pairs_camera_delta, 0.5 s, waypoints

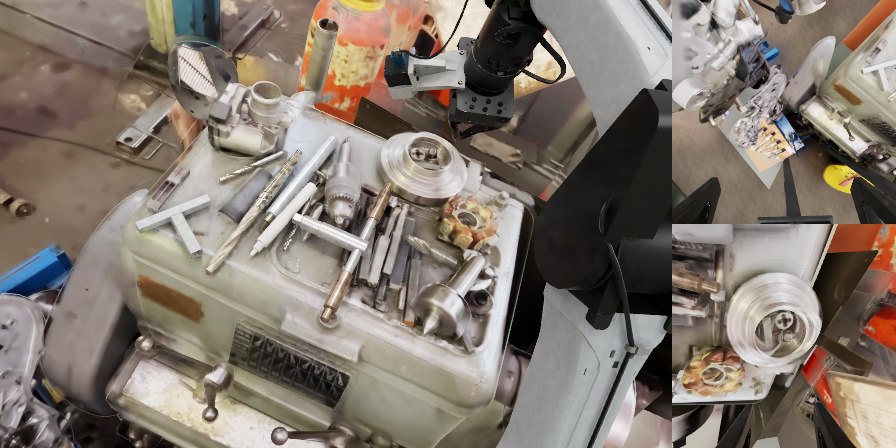R 165 -140 623, -7 33 94, 13 -93 34, 44. L -368 22 220, -27 13 95, 95 -15 29, 94. Camera 558, 18 -57 -80

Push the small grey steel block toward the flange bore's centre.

done
